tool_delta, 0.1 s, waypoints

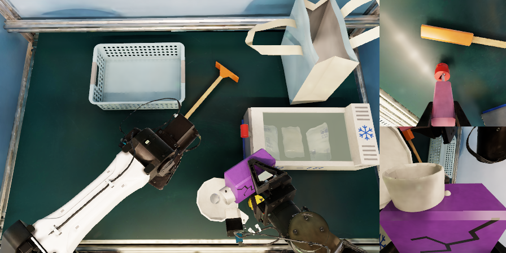R 134 606 69, -45 43 78, -13 -90 42, 80. L -76 731 104, 0 100 2, 50 -1 86, 24. Camera 853, -1 96 29, 100 1 0

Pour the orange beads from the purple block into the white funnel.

R498506497498484477459 L501495506502500500476
